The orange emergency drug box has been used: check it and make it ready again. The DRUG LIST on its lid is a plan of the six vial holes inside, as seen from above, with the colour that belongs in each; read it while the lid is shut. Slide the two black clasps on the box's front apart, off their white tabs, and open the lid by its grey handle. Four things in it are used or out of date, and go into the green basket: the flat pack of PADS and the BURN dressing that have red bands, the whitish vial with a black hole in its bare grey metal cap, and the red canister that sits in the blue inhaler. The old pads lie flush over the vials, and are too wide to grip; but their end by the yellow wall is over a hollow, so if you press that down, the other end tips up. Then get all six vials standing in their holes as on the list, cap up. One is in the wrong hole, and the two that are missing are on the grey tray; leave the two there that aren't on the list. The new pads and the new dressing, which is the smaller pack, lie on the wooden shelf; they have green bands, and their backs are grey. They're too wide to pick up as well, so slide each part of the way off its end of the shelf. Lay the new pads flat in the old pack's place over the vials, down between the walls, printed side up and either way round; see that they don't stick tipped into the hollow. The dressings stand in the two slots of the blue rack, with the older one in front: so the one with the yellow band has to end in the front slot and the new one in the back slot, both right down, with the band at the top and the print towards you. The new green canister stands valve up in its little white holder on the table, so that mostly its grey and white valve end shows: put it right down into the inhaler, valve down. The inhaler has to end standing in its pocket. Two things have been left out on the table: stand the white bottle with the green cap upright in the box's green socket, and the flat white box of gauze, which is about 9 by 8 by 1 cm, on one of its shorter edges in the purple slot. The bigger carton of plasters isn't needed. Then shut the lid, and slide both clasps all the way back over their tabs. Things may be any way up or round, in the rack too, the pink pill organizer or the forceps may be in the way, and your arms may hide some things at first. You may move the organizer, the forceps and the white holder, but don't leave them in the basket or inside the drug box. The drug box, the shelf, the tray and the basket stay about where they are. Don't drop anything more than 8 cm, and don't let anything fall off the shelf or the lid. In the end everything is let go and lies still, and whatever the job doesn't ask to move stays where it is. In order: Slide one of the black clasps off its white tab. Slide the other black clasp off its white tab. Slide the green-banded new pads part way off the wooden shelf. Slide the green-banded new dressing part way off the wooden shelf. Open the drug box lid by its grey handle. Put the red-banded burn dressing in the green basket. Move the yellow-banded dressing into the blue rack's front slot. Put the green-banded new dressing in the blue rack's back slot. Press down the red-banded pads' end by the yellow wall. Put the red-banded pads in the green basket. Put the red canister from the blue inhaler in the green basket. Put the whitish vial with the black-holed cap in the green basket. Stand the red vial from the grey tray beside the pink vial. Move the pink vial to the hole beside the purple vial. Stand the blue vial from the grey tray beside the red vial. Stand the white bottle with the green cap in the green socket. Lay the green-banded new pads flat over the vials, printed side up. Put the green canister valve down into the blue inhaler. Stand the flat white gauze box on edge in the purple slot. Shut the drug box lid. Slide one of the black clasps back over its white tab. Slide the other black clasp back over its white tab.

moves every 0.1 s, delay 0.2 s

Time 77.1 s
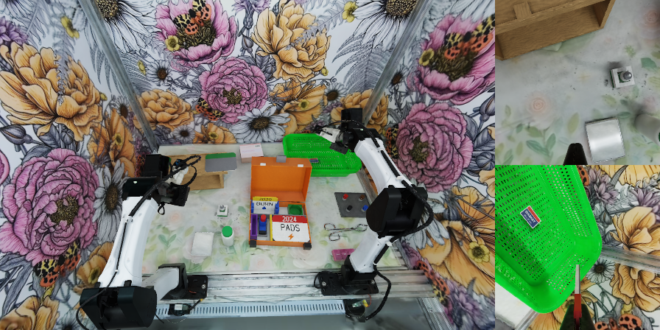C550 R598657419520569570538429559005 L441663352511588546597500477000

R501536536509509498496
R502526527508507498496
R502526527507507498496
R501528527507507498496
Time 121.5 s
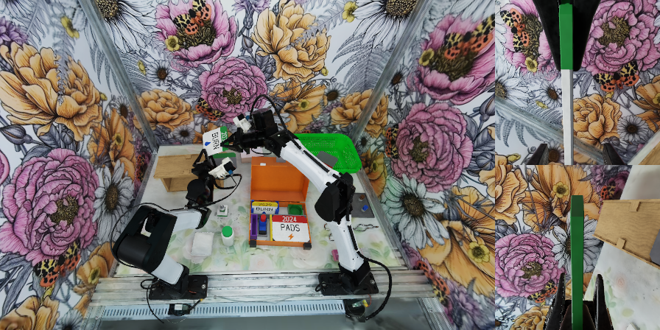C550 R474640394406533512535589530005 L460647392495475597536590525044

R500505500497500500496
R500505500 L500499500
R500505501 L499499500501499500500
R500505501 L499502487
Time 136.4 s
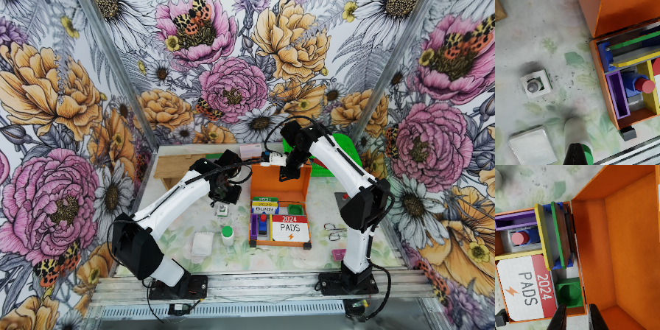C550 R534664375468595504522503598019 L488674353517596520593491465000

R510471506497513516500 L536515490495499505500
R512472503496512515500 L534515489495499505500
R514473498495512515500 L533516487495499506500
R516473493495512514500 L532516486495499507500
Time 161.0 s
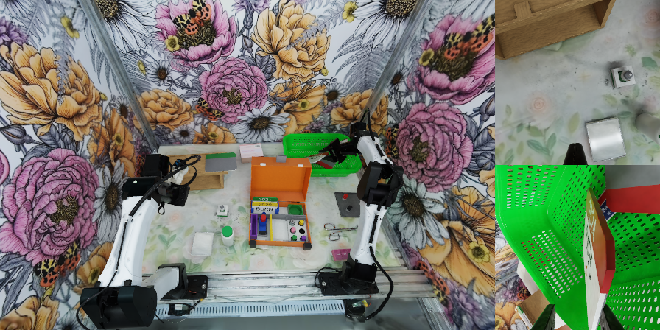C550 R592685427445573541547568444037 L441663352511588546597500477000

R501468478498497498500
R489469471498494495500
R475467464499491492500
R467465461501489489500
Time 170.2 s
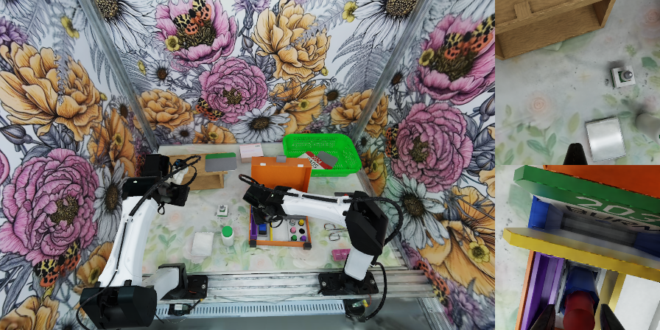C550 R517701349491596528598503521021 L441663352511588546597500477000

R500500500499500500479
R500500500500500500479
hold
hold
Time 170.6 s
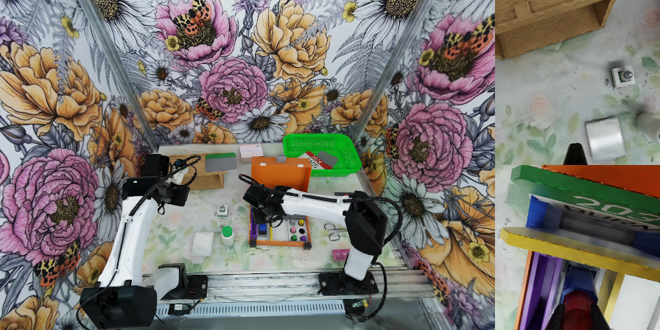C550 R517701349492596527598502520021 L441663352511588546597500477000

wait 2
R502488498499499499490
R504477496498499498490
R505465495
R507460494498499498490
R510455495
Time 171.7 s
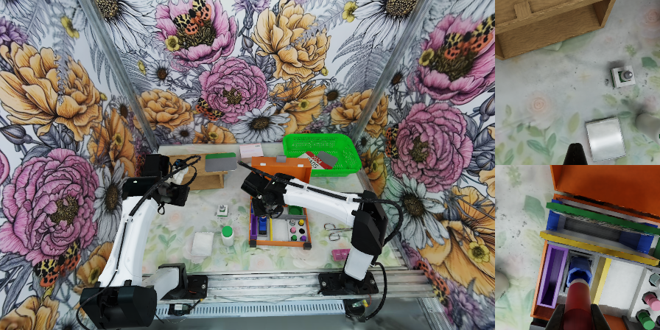C550 R517684351493596526598502520021 L441663352511588546597500477000

R528437521502497509490
R527439521503496510490
R526442522503496511490
R527445524503495512490
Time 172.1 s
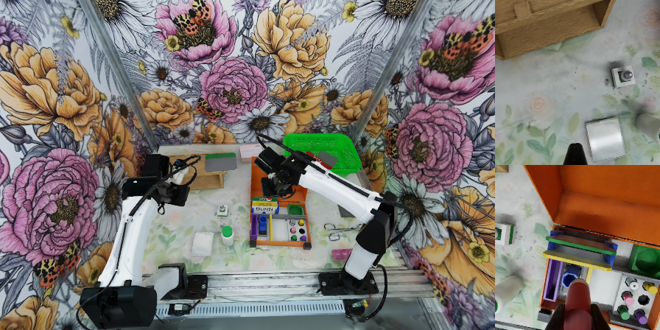C550 R524665361484594530598511516021 L441663352511588546597500477000

R526446526504495513490
R526452531505494514490
R524460535504494514490
R519475534503493512490
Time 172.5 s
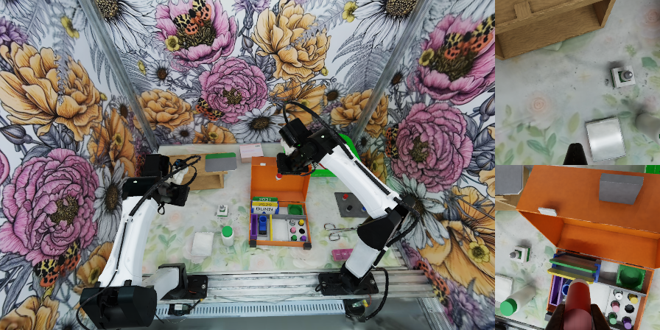C550 R534646374472588538596524515021 L441663352511588546597500477000

R515484532503493512490
R512488528504493512490
R505489519504493510490
R505489524507494510490
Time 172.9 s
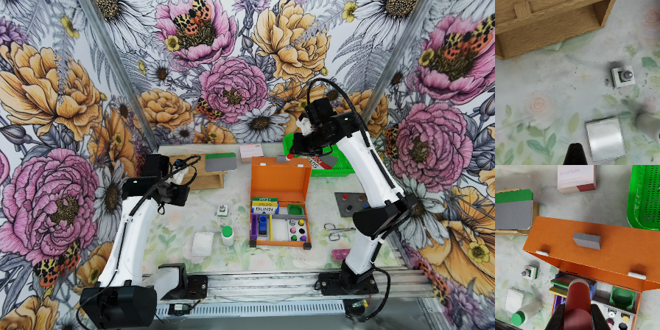C550 R544639386463584540593534515021 L441663352511588546597500477000

R506490529509494511490
R510491537510495512490
R509493532509496510490
R508498532509496510490
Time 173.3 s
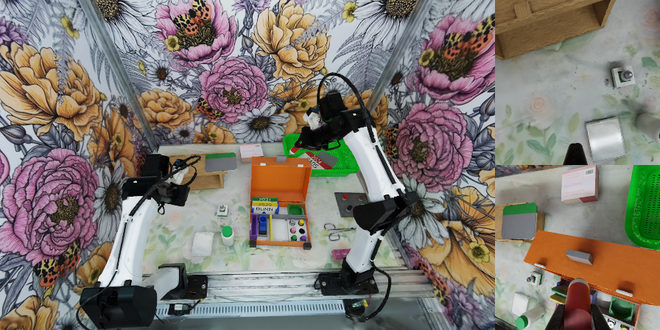C550 R549638394456579543590541516021 L441663352511588546597500477000

R508500533510495511490
R512504537510495511490
R509503530509496509490
R508508530509496508490
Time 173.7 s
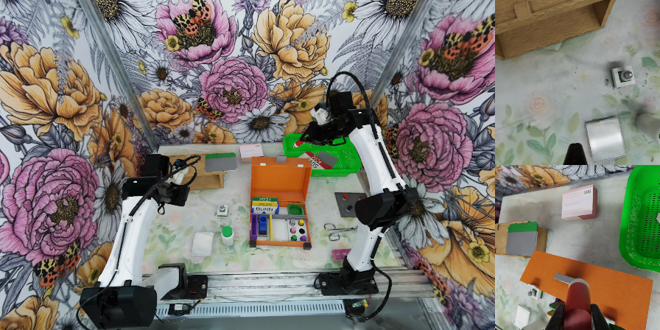C550 R556639403451573547586548516021 L441663352511588546597500477000

R507513529509495509490
R510516533509495510490
R508510527509496508490
R508513527509496507490
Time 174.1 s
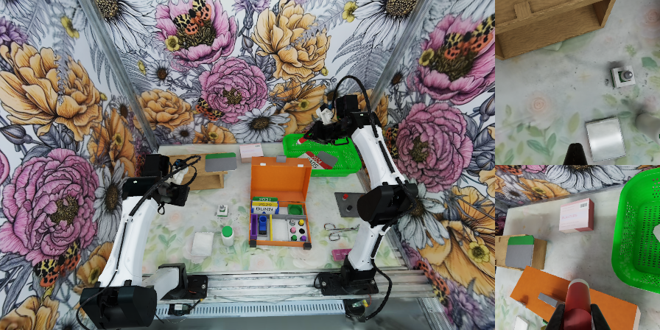C550 R561645411446568550583553517021 L441663352511588546597500477000

R506515525509496508490
R509520529509496509490
R513527531509497509490
R514530531509497508490
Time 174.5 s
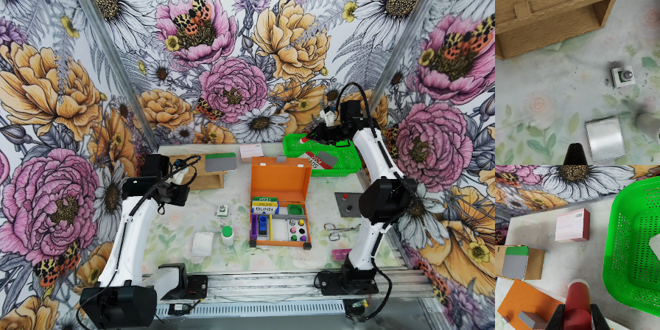C550 R566652418443563552580558518021 L441663352511588546597500477000

R512529529509496508490
R509526528509496508490
R509527526509496508490
R509530524508497508490
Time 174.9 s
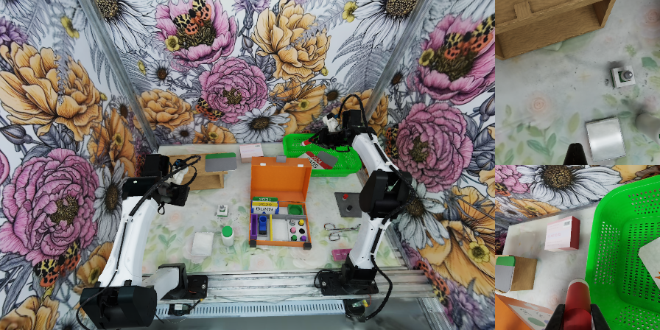C550 R572664426440559555577562517021 L441663352511588546597500477000

R504519517507497507490
R505520516507497507490
R505521516507497507490
R508529519506497507490
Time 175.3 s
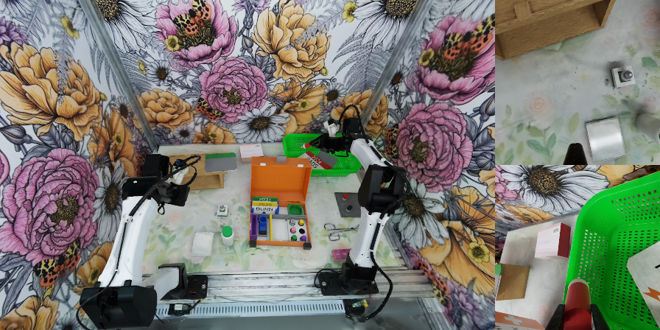C550 R576674431438555556574565518021 L441663352511588546597500477000

R506525514504497506490
R505528513504497506490
R503526513505497506490
R504529516506497507490
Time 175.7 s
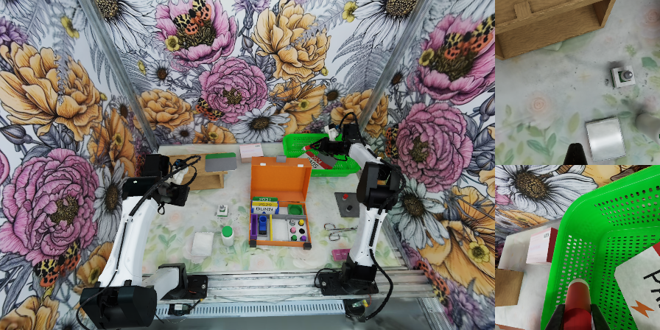C550 R580684436436552557571568518021 L441663352511588546597500477000

R499535516504498506490
R494533515503498505490
R489524513504497503490
R489510510506497502490
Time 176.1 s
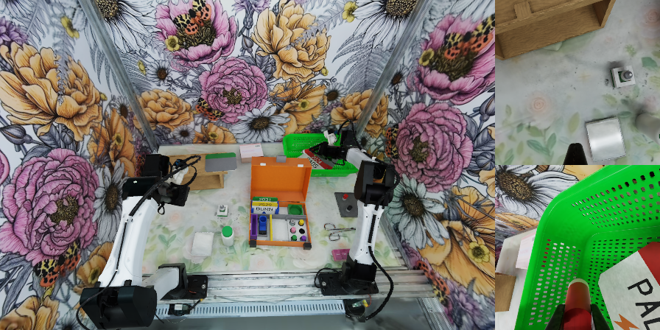C550 R582696440435549558568571517021 L441663352511588546597500477000

R487504510506497502490
R485501510506497502490
R484504510505497502490
R486506509504497501490
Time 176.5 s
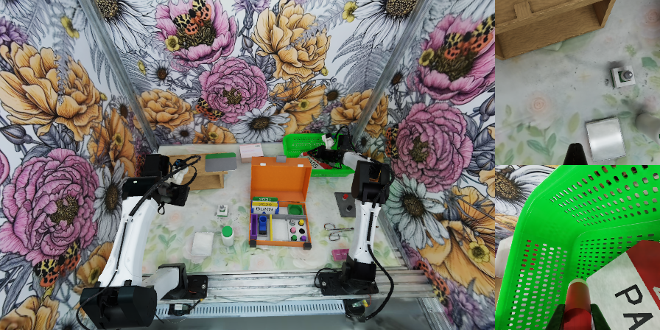C550 R581701442434548558567572517021 L441663352511588546597500477000

R488504508504497501490
R489501508505497501490
R490501509505497500490
R489502509505497500490
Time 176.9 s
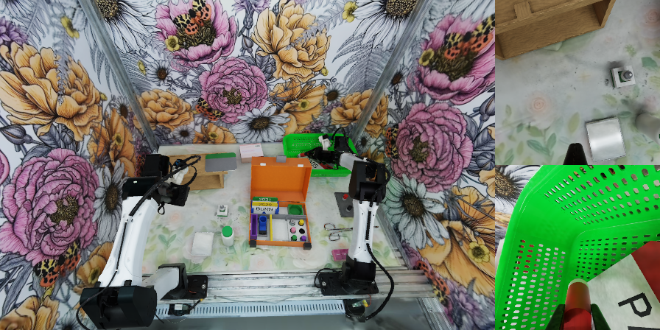C550 R578704444433548557567573517021 L441663352511588546597500477000

R490501507505498500490
R490500505504498500490
R493498504504498500490
R494499503504498500490
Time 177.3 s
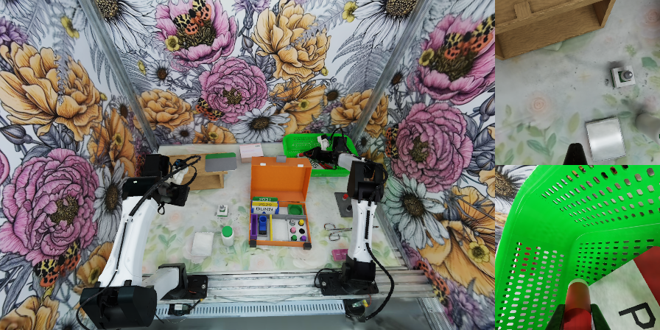C550 R577705445433547557567572518021 L441663352511588546597500477000

R494499503504498500490
R494499503504498500490
R494500502503498500490
R495501501
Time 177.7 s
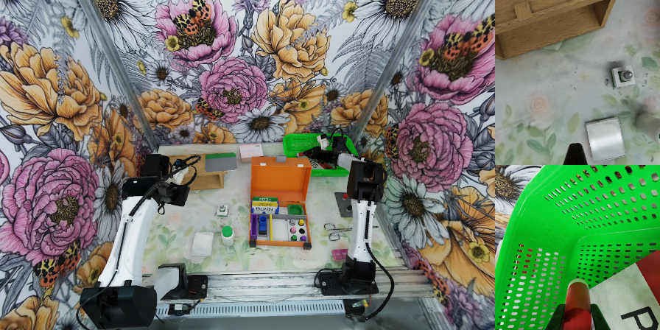C550 R577705446433546558567572520021 L441663352511588546597500477000

R497501500
hold
hold
hold
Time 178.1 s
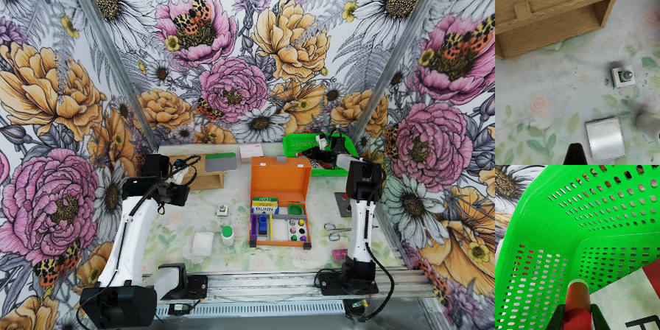C550 R576705446433546558567572521021 L441663352511588546597500477000

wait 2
R500499499500499501515
R500500499499500501515
R506491493499500500514
R511482487498500500500
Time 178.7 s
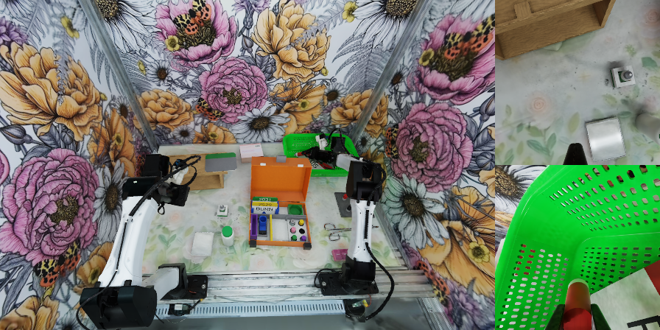C550 R575705446432545558566572522034 L441663352511588546597500477000

R515474481
R520463478
R523451478
R522446479
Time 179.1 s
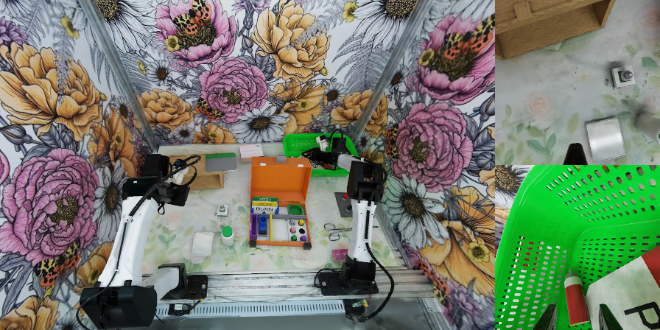C550 R578705442431547555565573519035 L441663352511588546597500477000

R519448473500500499500
R517453467
R511461458496500497500
R505466452495500495500
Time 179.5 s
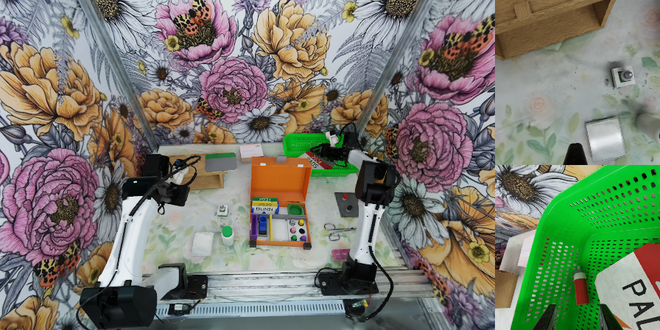C550 R585691438432546557566572521035 L441663352511588546597500477000

R500471451495500493500
R499475451495501492500
R501479451495502491500
R502483449494503491500
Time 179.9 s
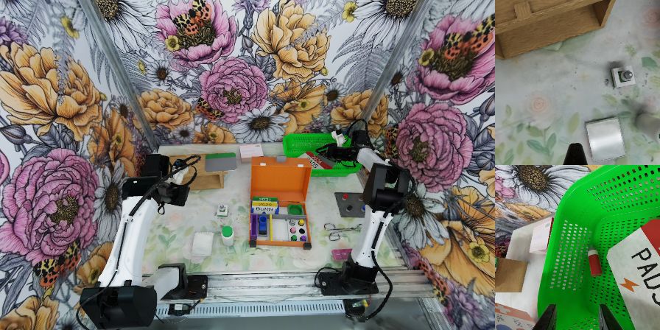C550 R585682425433550555569570520035 L441663352511588546597500477000

R503486448493503490500
R504489447493503489500
R505491447493503488500
R505497446493504488500
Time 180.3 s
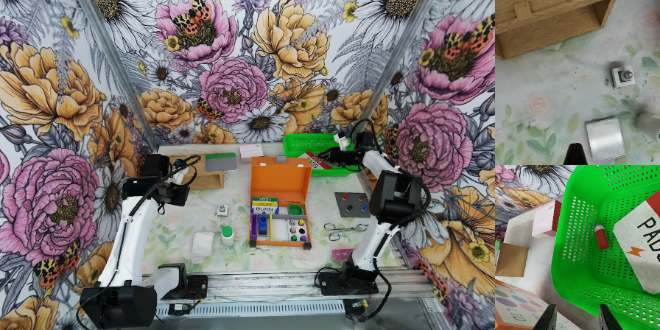C550 R584677411437557553574565517035 L441663352511588546597500477000

R505501445493504487500
R504504446492504487500
R503508448492504486500
R502513448492504486500
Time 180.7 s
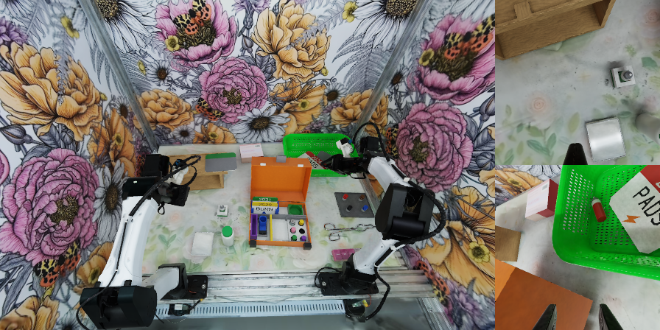C550 R585676396444565551580558513035 L441663352511588546597500477000

R501516450492504486500
R498520452492504486500
R496522454492504485500
R496524456492505486500
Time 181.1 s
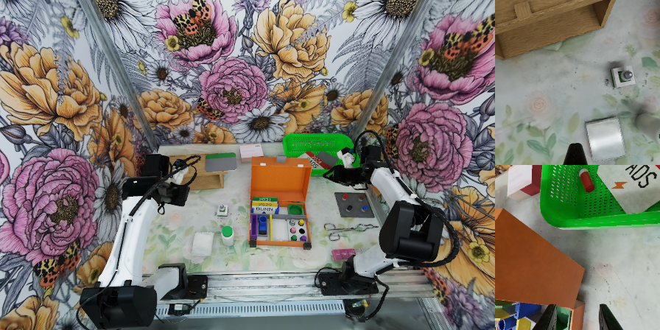C550 R584679383453573549586550509035 L441663352511588546597500477000

R493525459492506486500
R491526462492507486500
R490526464493507486500
R487524468494508487500
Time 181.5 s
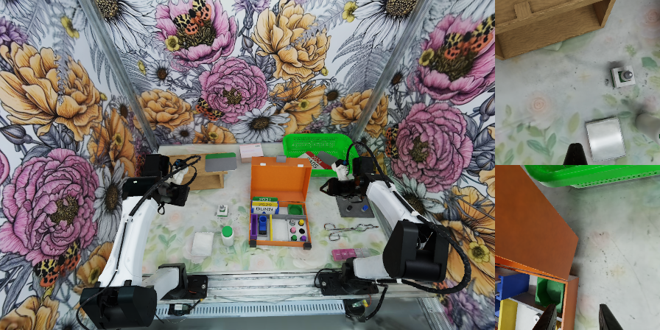C550 R579687370462582543592539507035 L441663352511588546597500477000

R485522471494508487500
R482520473494509487500
R492514481496509490500
R491510482497510490500
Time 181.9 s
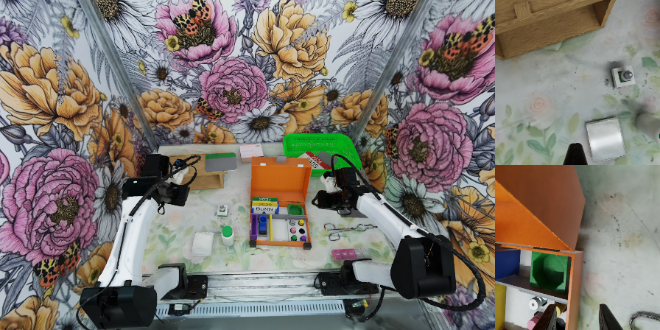C550 R570695360471588536595529506035 L441663352511588546597500477000

R487507483498509490500
R477508478497507489500
R486507482497508491500
R491506486497510491500
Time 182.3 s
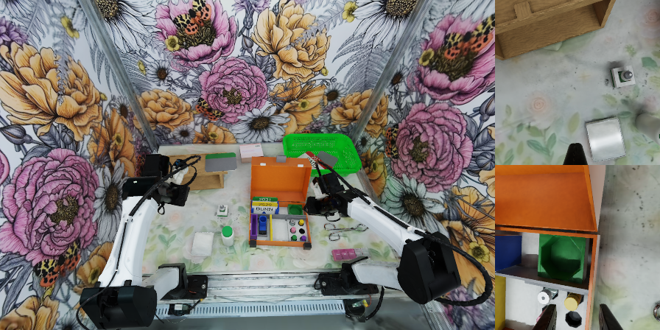C550 R560697354476591533597523506035 L441663352511588546597500477000

R493504489497510491500
R489500490497508491500
R490496493499507493500
R495496495500507493500
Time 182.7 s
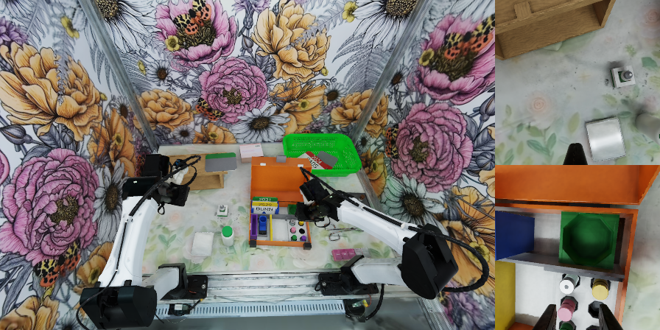C550 R552699350481594530598518505035 L441663352511588546597500477000

R503498496500507493500
R507502498500506494500
R509504500500506495500
R508506500501505495500
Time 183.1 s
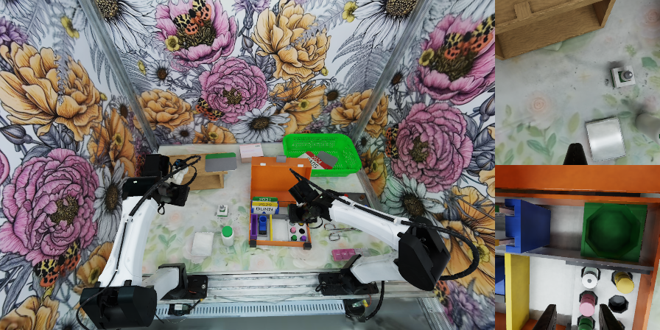C550 R548699348484594529599516503035 L441663352511588546597500477000

R507507500501504495500
R506508501502504496500
R507509501502504496500
R508509500502504496500
